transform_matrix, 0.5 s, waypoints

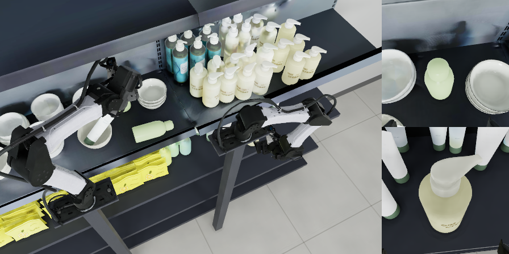R 96 -549 -350, 83 -6 -56, -8 -100 -1, 90. L 244 62 223, 77 -17 -62, -19 -98 3, 73. Camera -516 156 1116, 48 -23 -84, -43 -90 0
right matrix: 0.556 -0.079 0.828 0.096 -0.052 -0.997 -0.061 -0.549 0.830 -0.009 -0.558 -0.350; gripper: 0.090
left matrix: 0.614 -0.194 0.765 0.244 -0.099 -0.981 -0.169 0.062 0.783 0.028 -0.621 0.223; gripper: 0.073

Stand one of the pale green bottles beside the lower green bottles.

right matrix: 0.556 -0.086 0.826 0.094 -0.059 -0.996 -0.064 -0.550 0.829 -0.013 -0.559 -0.350; gripper: 0.091
left matrix: 0.610 -0.179 0.772 0.255 -0.110 -0.984 -0.141 0.067 0.784 0.001 -0.620 0.203; gripper: 0.072
